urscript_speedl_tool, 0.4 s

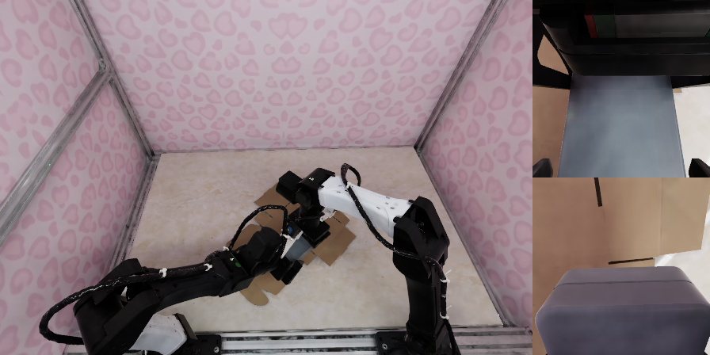R 106 765 409, 1 100 -2, 64 -2 -77, 69. L 51 766 362, 58 64 50, 65 1 -76, 93. Camera 866, -1 76 64, 100 2 0

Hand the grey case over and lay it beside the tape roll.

speedl(in_tool([0.000, 0.000, 0.000, 0.00, 0.00, 0.00]), a=5) # right
rq_move(178) # right
speedl(in_tool([-0.001, -0.001, 0.000, 0.00, 0.00, 0.00]), a=5) # left
rq_move(11) # left
